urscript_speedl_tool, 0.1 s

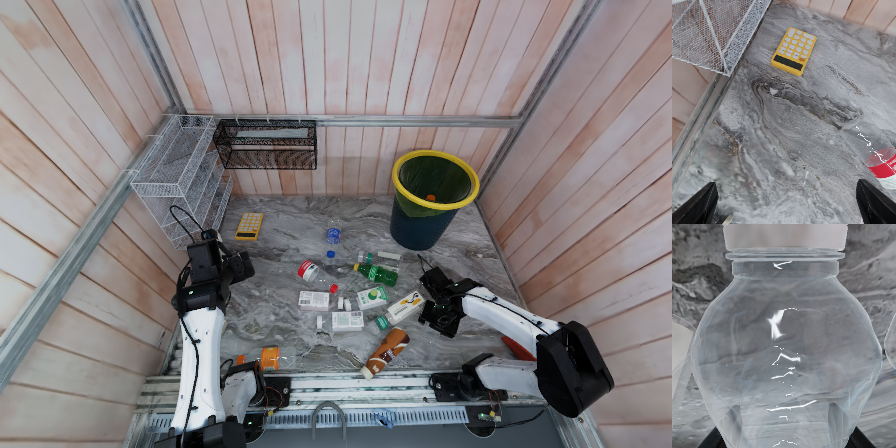R 314 869 277, 0 100 -2, 87 -1 -48, 54. L -292 674 381, -17 71 69, 94 -10 32, 90. Camera 895, 1 78 62, 100 -1 0

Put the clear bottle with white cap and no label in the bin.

speedl(in_tool([0.003, 0.005, 0.000, 0.00, 0.00, 0.00]), a=5) # right
rq_move(217) # right
speedl(in_tool([-0.025, -0.163, 0.040, 0.42, -0.33, -0.28]), a=5) # left
rq_move(0) # left
